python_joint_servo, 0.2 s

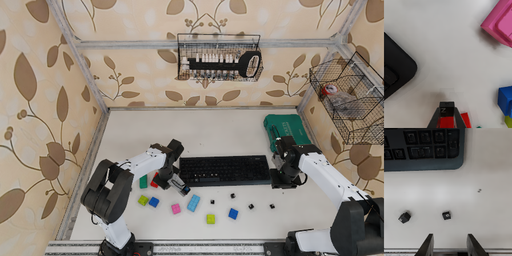R joints 6 80 57 -67 1 6, 220 -284 104, -1 0 -100, 0 -100 0, 36. L joints -29 100 62 -53 0 97, 256 165 44, -1 1 -100, -81 59 1, 14. Camera -123 52 905, 63 1 -78, 0 -100 -1
right.servo_j([0.104, 1.391, 0.991, -1.172, 0.009, 0.112])
right.gripper.move(0.036)
left.servo_j([-0.502, 1.738, 1.082, -0.920, -0.005, 1.696])
left.gripper.move(0.014)

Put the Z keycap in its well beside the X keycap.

left.servo_j([-0.504, 1.738, 1.081, -0.919, -0.007, 1.684])
left.gripper.move(0.000)
